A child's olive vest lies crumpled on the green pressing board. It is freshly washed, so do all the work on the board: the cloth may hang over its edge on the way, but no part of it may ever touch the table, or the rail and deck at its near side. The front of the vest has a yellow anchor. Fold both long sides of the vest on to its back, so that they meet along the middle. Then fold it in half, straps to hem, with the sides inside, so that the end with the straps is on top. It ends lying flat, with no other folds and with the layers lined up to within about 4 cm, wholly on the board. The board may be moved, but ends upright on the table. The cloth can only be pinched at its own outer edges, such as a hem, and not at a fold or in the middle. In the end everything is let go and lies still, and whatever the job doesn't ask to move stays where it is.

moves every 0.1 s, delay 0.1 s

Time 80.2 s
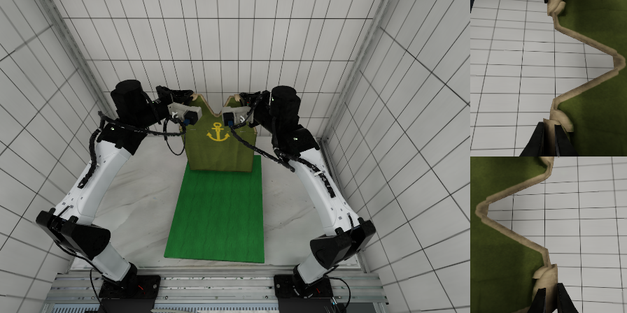C551 R501595389446506584500400507011 L463594392567506574499600493011

hold
hold
hold
R500502501
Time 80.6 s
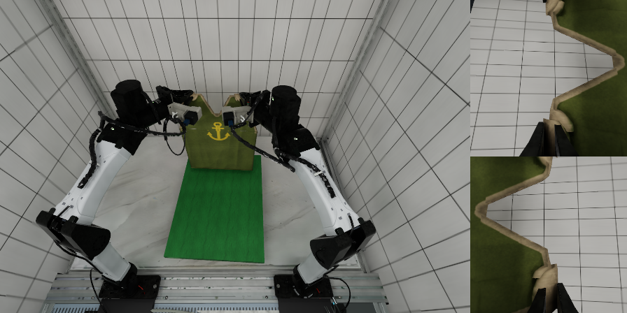C551 R501595389446506584500400507011 L463594392567506574499600493011

hold
R500502501
R500502501
R500502501
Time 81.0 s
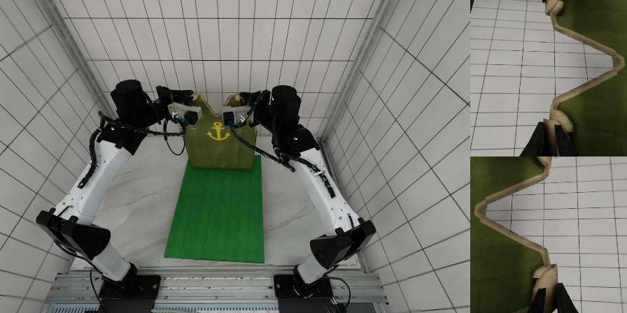C551 R501595389446506584500400507011 L464594392567506574499600493011

R500502501
R500502501
R500502501
R500502501
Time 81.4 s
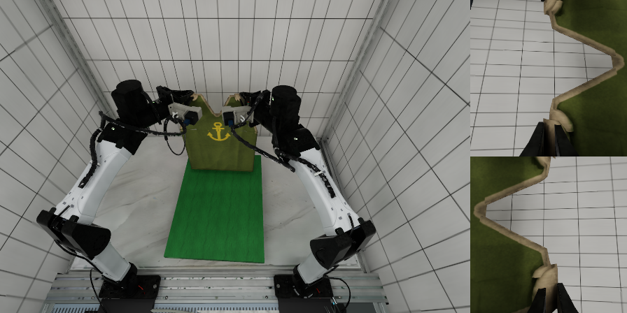C551 R501595389446506584500400507011 L464594392567506574499600493011

R500502500
R499502500
R499502500
R499502500
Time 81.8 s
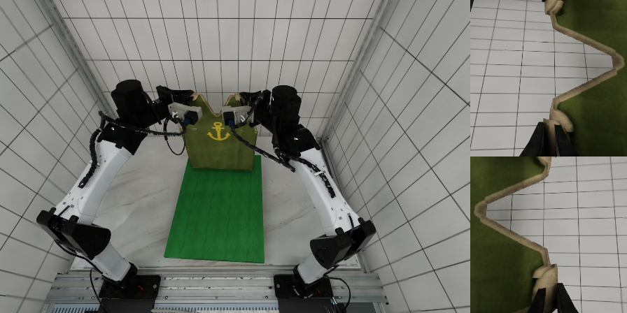C551 R502595390446506584500400507011 L464594392567506574499600493011

R499502500
R499502500
R499502500
R499502500
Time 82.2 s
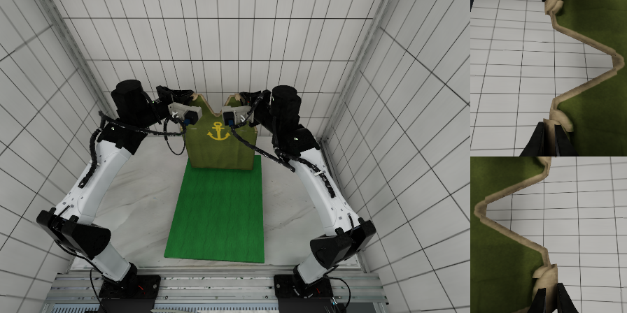C551 R502595390446506584500400507011 L464594392567506574499600493011

R499502500
R499502500
R499502500
R499502500
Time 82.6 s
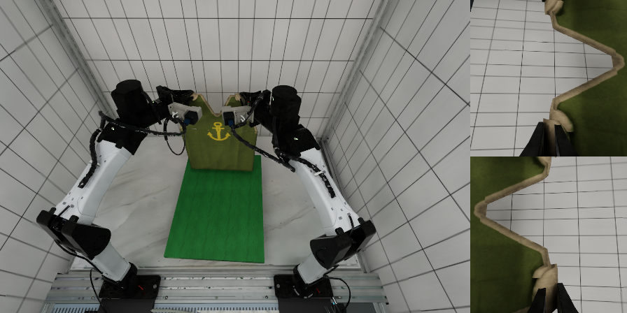C551 R502595390446506584500400507011 L464594392567506574499600493011

hold
hold
hold
R501499512 L500499511
R501499521 L501499521
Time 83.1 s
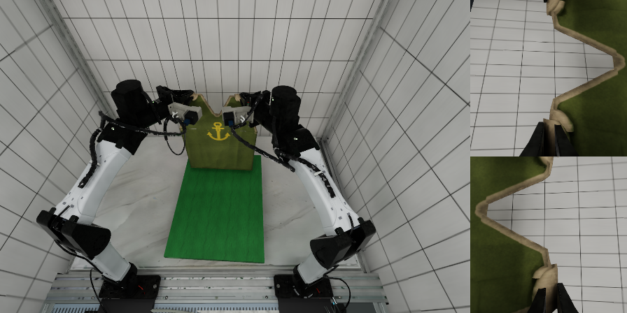C551 R502596390446506584500400507011 L464594392567506574500600493011

R501498523 L501500522
R502496521 L499506522499500501490
R502492514502498501490 L498507518
R501489511503498501490 L499502515
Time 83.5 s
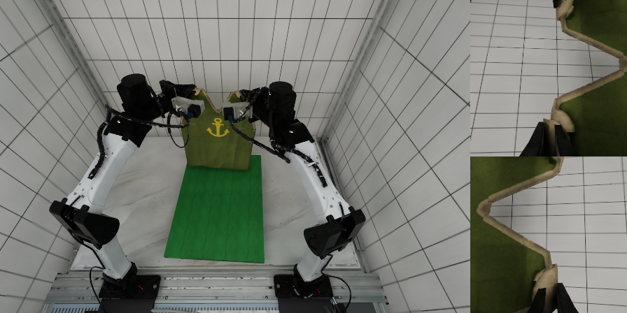C551 R502597399448507585500400508011 L464593400566505575500600494011

R501491508 L499501511
R500492508 L499503509
R500492507 L499504508
R501492507 L499504509500501501490
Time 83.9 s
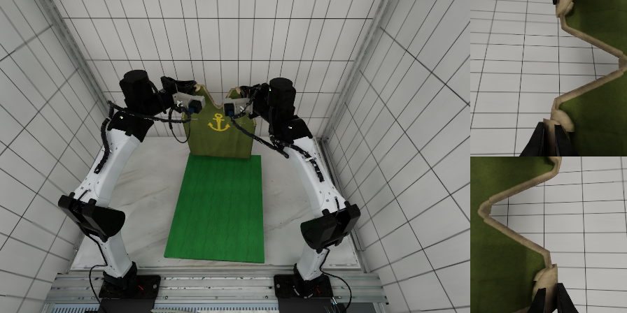C551 R502597402448506585500400507011 L465592403566504575500600495011

R501493507 L500505510
R501495507 L499505510
R500496505 L499505507
R500498502 L498505504
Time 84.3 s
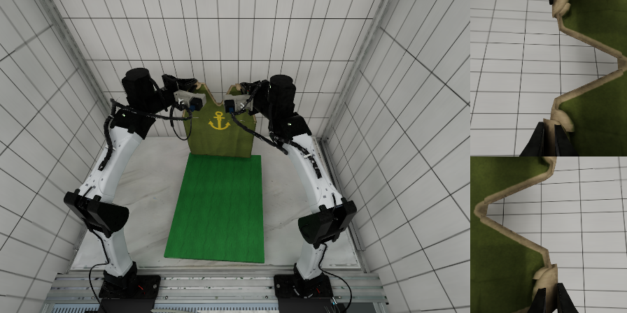C551 R502595405448504585501400506011 L465592406566503575500600495011

R500498499 L499505501
R501498498 L499505500
R501498498 L499504500
R501498498 L499504501
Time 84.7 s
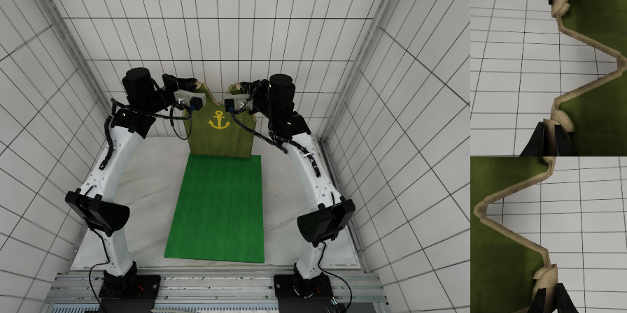C551 R502595405447505585501400506011 L465593406566504575500600495011

R501498499 L499504501
L499504501
L500503501
R499502501 L501502500
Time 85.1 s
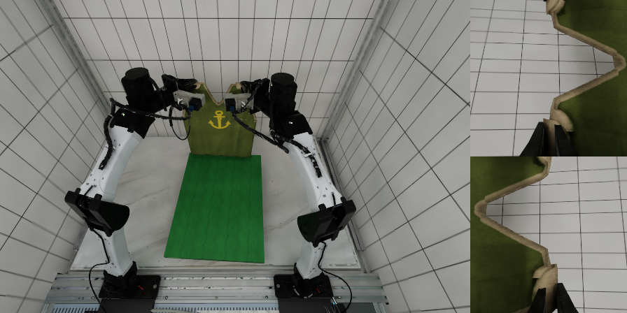C551 R502594404446504584501400506011 L464593406567504574500600495011

R500502501 L501502501
L500502501
L500502501
hold
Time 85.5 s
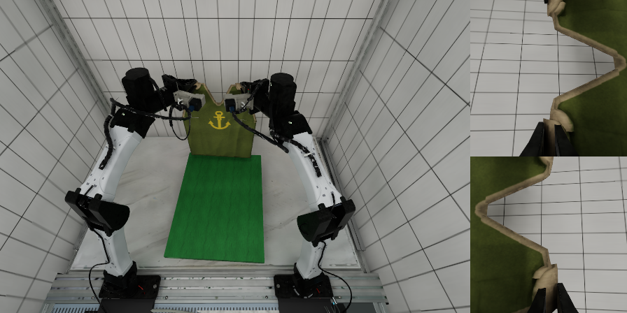C551 R502595405446505584500400507011 L464593406567505574499600494011

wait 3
R499499490 L500501490
R499500482 L499501482499500500490
R499500478499500500490 L499499477
R501491474 L498484472502500498490
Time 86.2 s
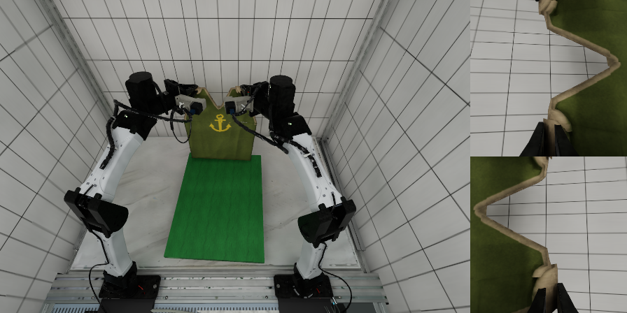C551 R503600404446510584499401511011 L464601406567511574497599488011

R500484473503500501490 L497476471504500498490
R499488474502500501490 L497477473505499498490
R499491480 L499482480504499498490
R499496484500501501490 L500488484502499498490
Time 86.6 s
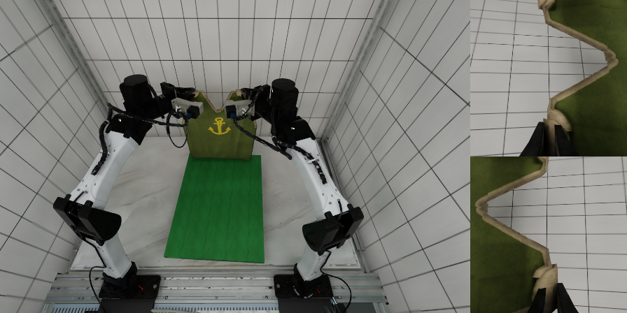C551 R503597398446508584499400509011 L463598400567510574497599488011

R499498486 L501490485502499498490
R499499485499501501490 L501492484
R499498484 L501489482502500498490
R500496484 L501484482503500497490
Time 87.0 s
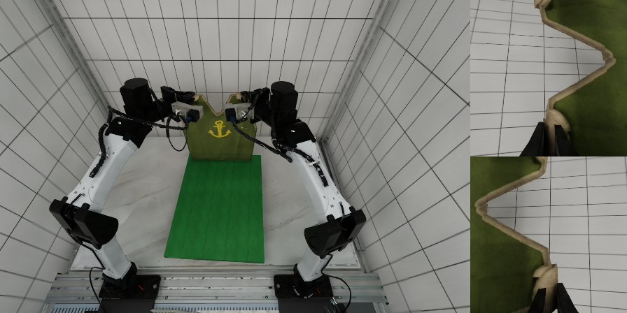C551 R502599397446510584498401511011 L463601399566513574497599486011

R500495485 L500482484504500497490
R500493488 L501483486504500497490
R500491490 L502483488504500497490
R499491491 L502483489504500497490
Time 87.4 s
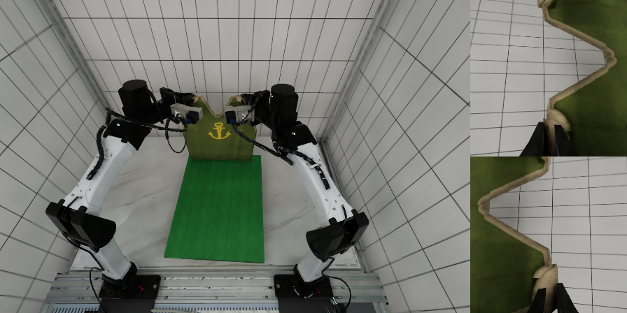C551 R503600395446511584498401512011 L462601398567513574497599486011

R499491491 L502483489503500497490
R499491491 L502484489503500497490
R500491492 L501485491503499498490
R501492494 L499488494503499498490
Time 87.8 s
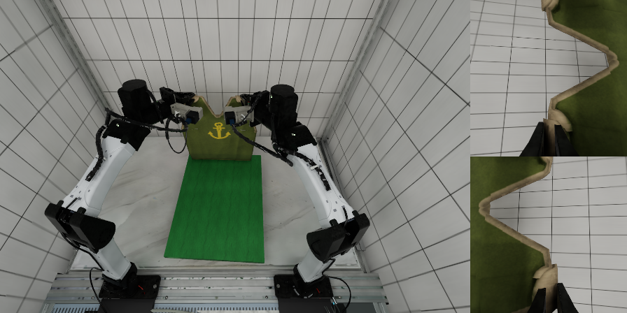C551 R502600394446511584498401512011 L463599396567511573498599487011

R501496498 L499494498
hold
R499504502 L500504503
R499504502 L500504502
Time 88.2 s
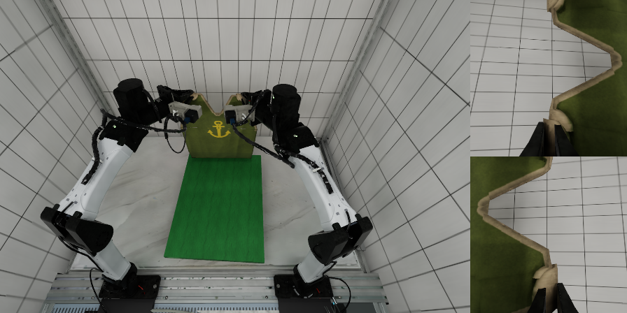C551 R503597393447508584500400510011 L463596395567508574500600490011

R499503501 L501504502
R499502501 L501504502
R499502501 L501503502
R499502501 L501503501
R499502501 L501503501
R499502501 L501503501
R499502501 L500502501
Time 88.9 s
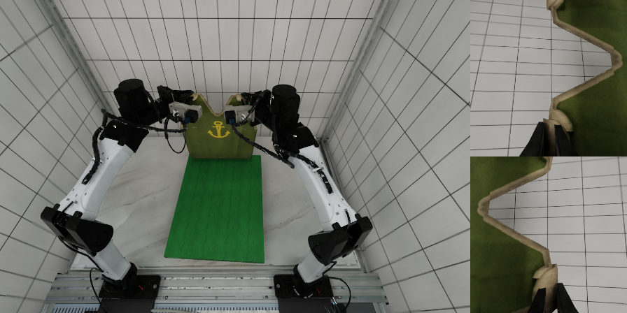C551 R503598393447508584500401510011 L463596395566508574500599490011

R500502501
R500502501
R500502501
hold
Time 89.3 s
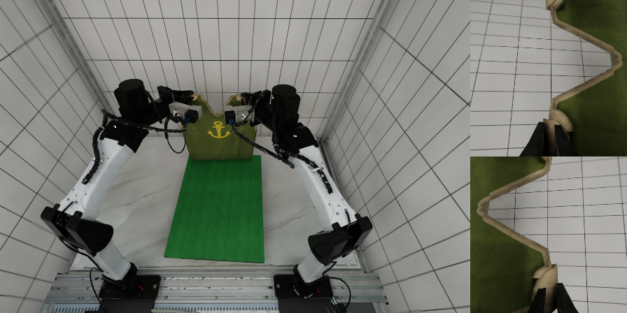C551 R502598393447508584500401510011 L463597395566508574500599490011

hold
hold
hold
hold
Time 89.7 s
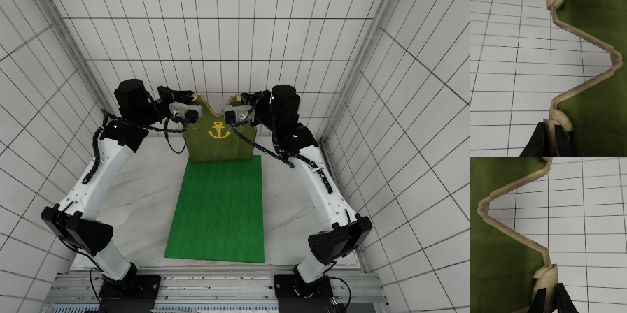C551 R502598393447509584500401510011 L463597395566508574499599489011

hold
hold
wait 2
R499505491498500500490 L500506491499500500490
R499511481 L500511481497500500490
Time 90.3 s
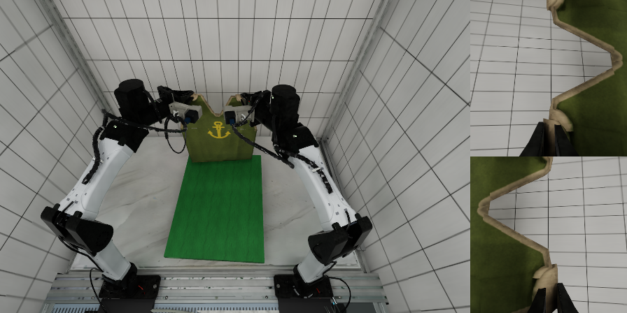C551 R502599393447509584500401511011 L463597395566508574499599489011

R499514473496500501490 L499514473496500500490
R501505468497500502490 L497503467498500499490
R503497468499501503490 L496497466499500498490
R504501470498501503490 L495498469499499498490
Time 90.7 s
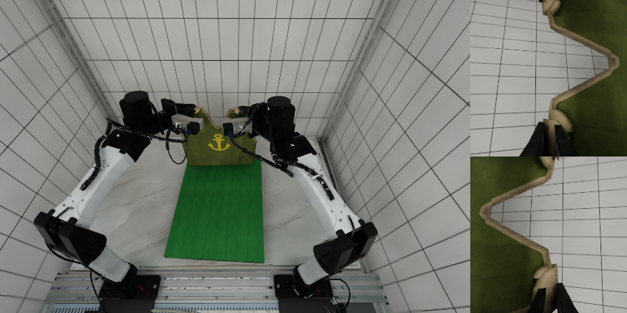C551 R501607386446516583498402518011 L463607388567516573497598481011

R503510470498501502490 L496506469
R502514470498501502490 L497512469499499499490
R501516467 L497515466
R501514464501501503490 L496513465501499498490
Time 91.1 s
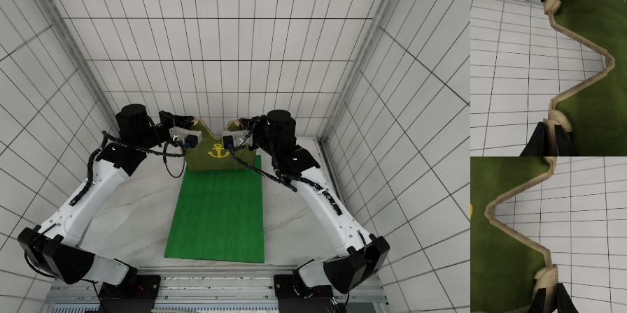C551 R501615377446521582497403523011 L463614379567519572496597477011

R502505472503501503490 L496505472502498498490
R503507476503502504490 L496507476502498497490
R503512479503502504490 L496512478502498497490
R502520478501501503490 L496521477
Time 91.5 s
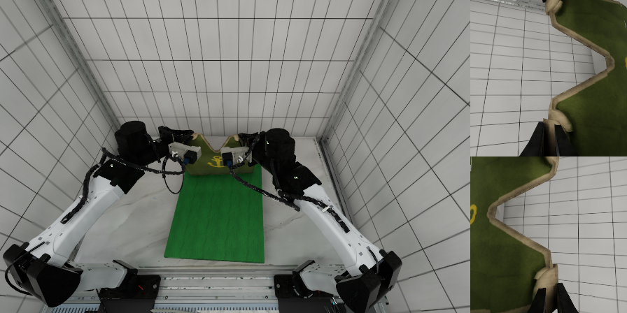C551 R501622369446521582498403524011 L462620371567520571497597476011

R502521477502501503490 L497523477502499498490
R502519477504501503490 L497520477504498498490
R502518478505501503490 L497518478505498497490
R502517477505502504490 L497516476506498497490
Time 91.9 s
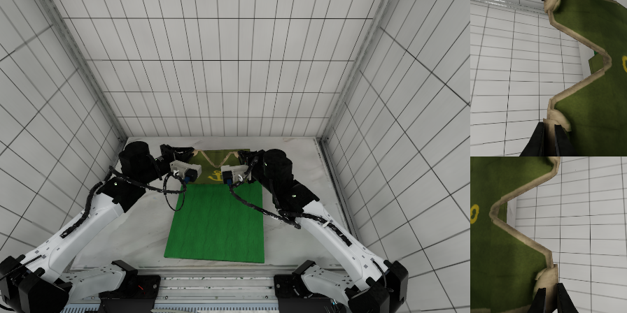C551 R500634361446524581497403526011 L462633364567522571496596474011

R501515475506502504490 L497515475506498497490
R502509479506502504490 L497508479506498497490
R502507477506502504490 L496507477506498497490
R503507475505503504490 L496508474505498497490
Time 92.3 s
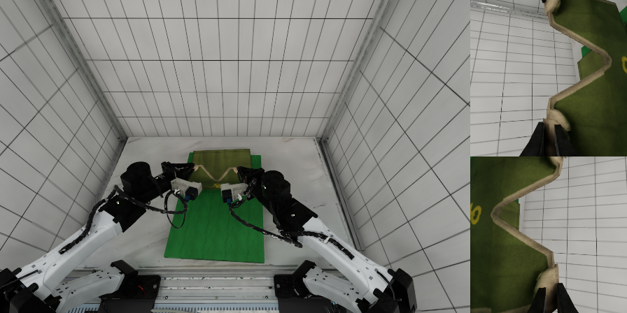C551 R500645352446521581496403523011 L462643355567520571496597477011

R502505478504502504490 L496506478504498497490
R503507477504502504490 L496508477504498497490
R504510477504503504490 L496511476504497497490
R503508481503503503490 L496509481503498498490
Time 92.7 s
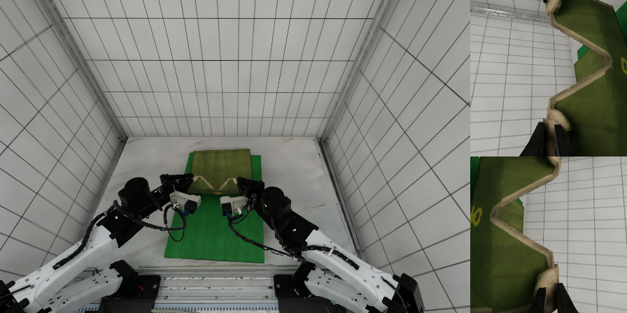C551 R499651343445519581497402520011 L461649346568517572497598479011

R504508482503503503490 L495510481503498498490
R505507484503504503490 L495508483503497498490
R504510481503503503490 L496512481503497498490
R504509484503503503490 L496510483502497498490
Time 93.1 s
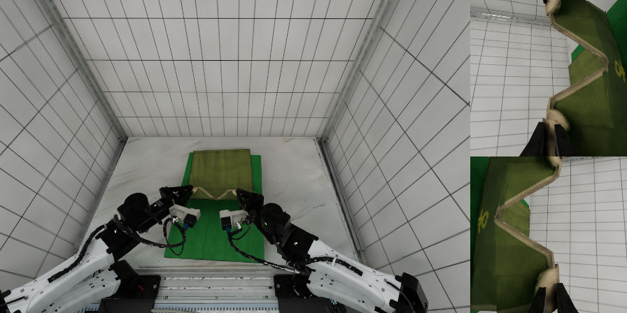C551 R499656337445518581496402519011 L461654339568516571496598481011

R504505489503504503490 L495506488503496498490
R504502491503504503490 L495504491503497498490
R504500493503503503490 L496503493502497498490
R505499494502503504490 L496501495502497498490
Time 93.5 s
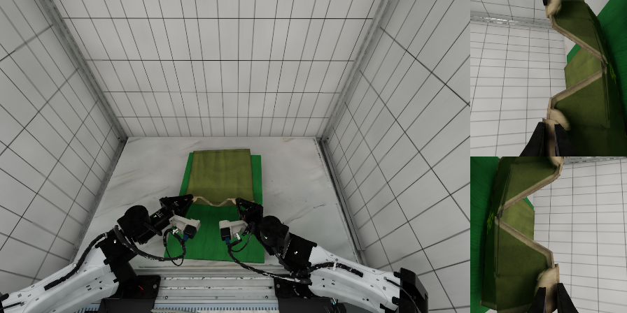C551 R499660331445516582496402517011 L461659334568515572496598483011

R504499495502503504490 L497500495502498498490
R503499495502502503490 L497500495502498498490
R502500495502502503490 L497501494502498498490
R503499495501502503490 L498500495502498498490
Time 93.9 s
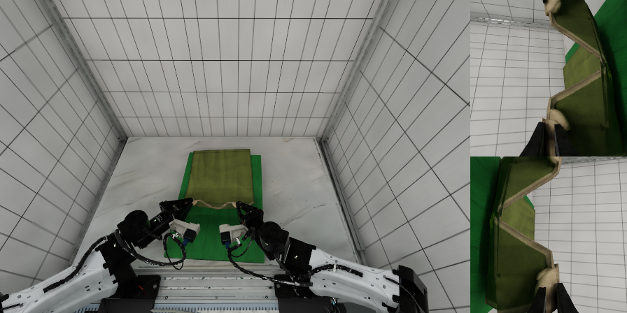C551 R499662330446515583497401516011 L461660332568514572497599483011

R503497497501501503490 L497499497501498498490
R503494499501501503490 L497496500501498498490
R503495500501501503490 L497495501
R502496500 L498495500
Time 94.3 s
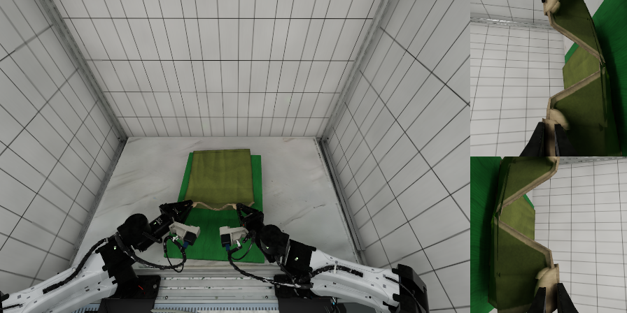C551 R499662329446514583497401515011 L461661331568514572497599484011

R502496500 L498496500
R502495500 L498496500
R501496500 L499498500
R500497500
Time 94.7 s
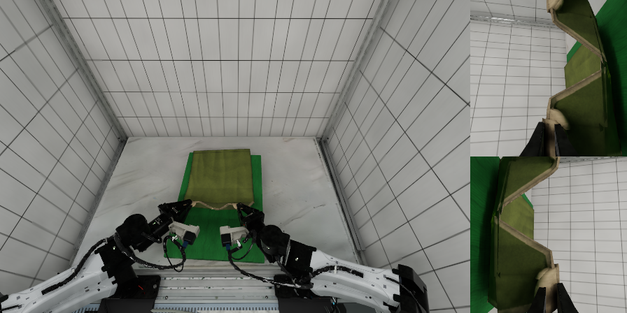C551 R500662329447513584499401515011 L460660331567512573498599485011

hold
hold
hold
hold
R499508487 L500508487
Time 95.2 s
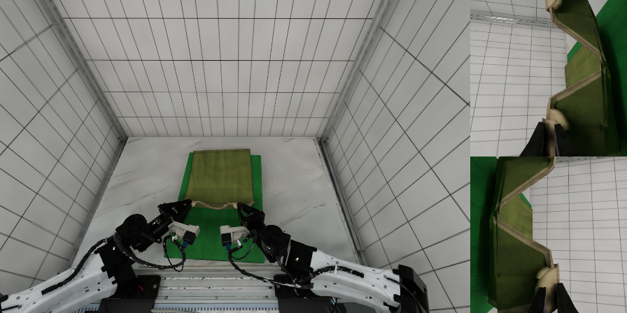C551 R500661329447512584500401514011 L460660331567512573499599485011

R498516474501500499490 L499516475501500500490
R499522467 L497522467
R504525470501504500490 L494526469500497501490
R508524474500507501490 L491530474498494503490
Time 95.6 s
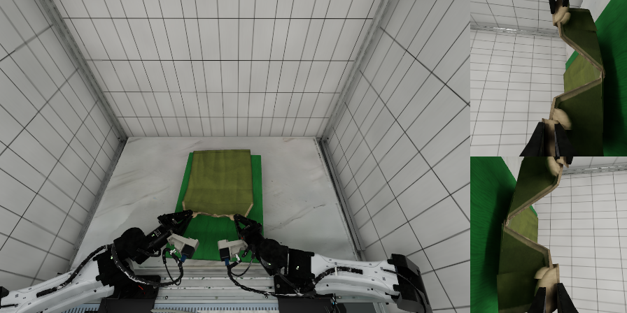C551 R497668317442513580497401513011 L461663319572507569502599488011

R509524476499507502490 L490534477496493504490
R509524477493508503490 L488537479491492505490
R508529478488508502490 L487537481487491505490
R508529481486508501490 L487535485486491505490
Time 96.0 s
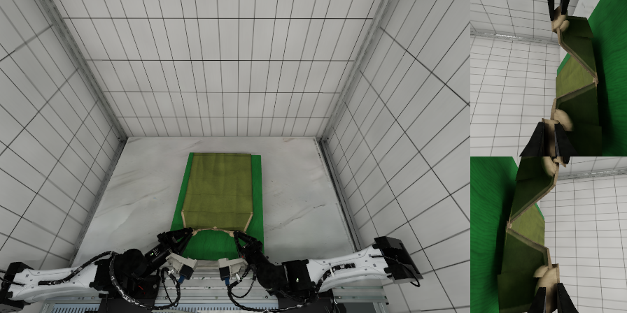C551 R497675308442514580499401517011 L462672309573511567501598483011

R507528480486507500490 L487537484485491505490
R508528479485507501490 L487538483485491505490
R508530478486506500490 L488539481486492505490
R510534480486505499490 L488536483486492504490
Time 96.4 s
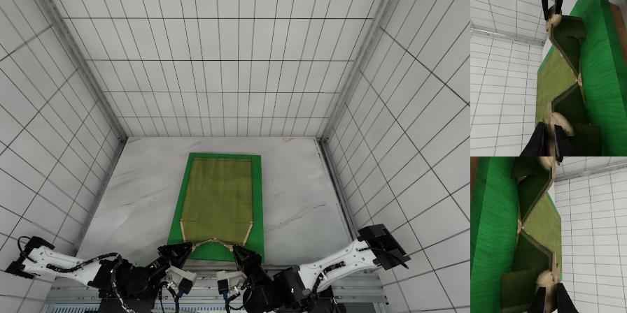C551 R496681299443524579503405531011 L461681300572522565500595467011

R513534489490504495490 L487533492490493506490
R515541492485501492490 L485540495488495511490
R515547491481498488490 L484547494485498514490
R513549490481496485490 L485548493488501517490
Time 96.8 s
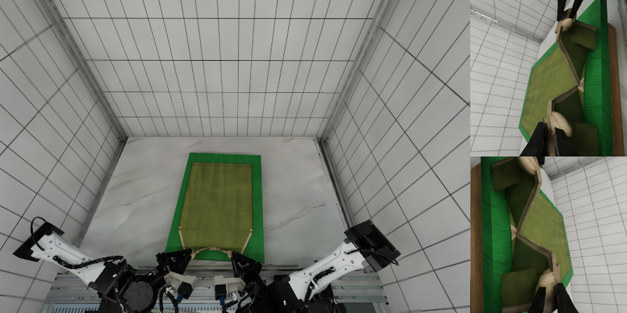C551 R495681295446523581520410539011 L462681296570525567515586452011

R512548490484494481529 L485548495493503520530
R512548491487493479529 L486538498497503518530
R512545493490492478523 L489528499499503514523
R511526497496496486500 L491518500501501511500
